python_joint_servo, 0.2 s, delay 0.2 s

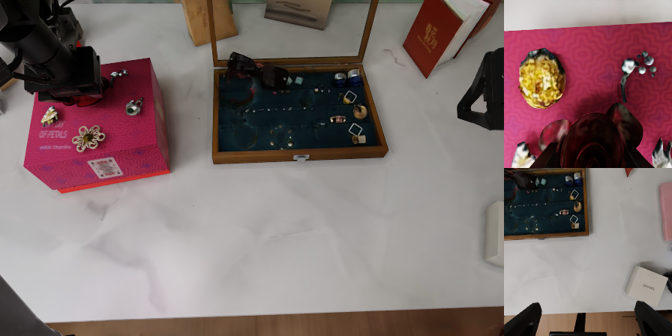R joints -13 77 98 -84 -5 -12, 275 -272 305, 44 0 -90, 0 -100 0, 92. L joints 8 114 102 -61 0 -2, 447 299 135, 28 5 -96, 17 -99 0, 49. Camera 56 -2 559, 49 1 -87, 1 -100 0
right.servo_j([-0.221, 1.340, 1.706, -1.473, -0.093, -0.201])
right.gripper.move(0.092)
left.servo_j([0.143, 1.994, 1.781, -1.056, 0.000, -0.030])
left.gripper.move(0.049)

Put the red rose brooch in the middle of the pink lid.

left.servo_j([0.144, 2.010, 1.790, -1.096, 0.006, -0.021])
left.gripper.move(0.047)
